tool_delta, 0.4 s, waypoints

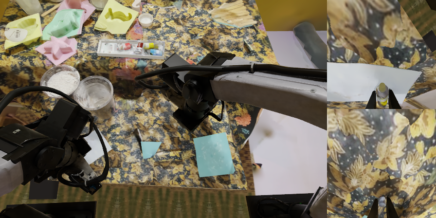R 89 545 191, 1 100 -1, 70 0 71, 9. L -234 545 98, -18 97 17, -72 -1 -69, 14. Camera 562, 2 92 39, 100 -2 0

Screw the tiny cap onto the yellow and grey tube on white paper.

R498501501500498501495 L500500500500501499487
